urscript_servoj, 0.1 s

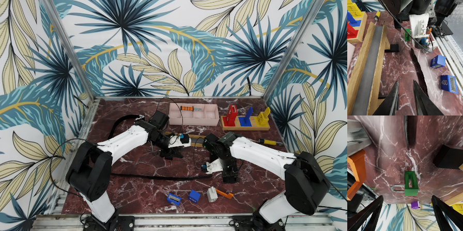R joints 37 89 59 -71 17 -51, 199 -211 82, 1 -33 -94, 100 1 1, 92. L joints -31 98 70 -39 43 58, 261 11 136, -13 -73 -67, -99 16 1, 29. Camera -116 55 865, 63 -1 -77, -1 -100 1
servoj([0.6463, 1.5514, 1.0345, -1.2360, 0.2957, -0.8885]) # right
rq_move(1) # right
servoj([-0.5485, 1.7101, 1.2225, -0.6794, 0.7454, 1.0174]) # left
rq_move(175) # left

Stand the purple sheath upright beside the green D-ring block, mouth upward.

servoj([0.6211, 1.5143, 1.0895, -1.3385, 0.2837, -0.8620]) # right
rq_move(174) # left
